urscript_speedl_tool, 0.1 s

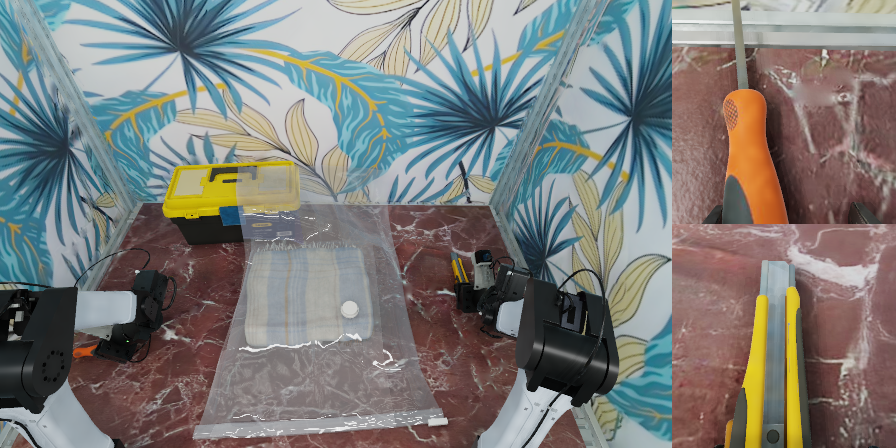R 352 785 514, -3 64 77, 100 0 5, 62. L -505 784 358, -74 67 3, 1 -4 100, 56. Camera 798, 1 73 68, 100 -1 0

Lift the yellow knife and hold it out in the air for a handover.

speedl(in_tool([0.003, -0.006, 0.001, 0.00, 0.00, 0.00]), a=5) # right
rq_move(84) # right
speedl(in_tool([0.001, -0.003, 0.002, 0.00, 0.00, 0.00]), a=5) # left
rq_move(102) # left
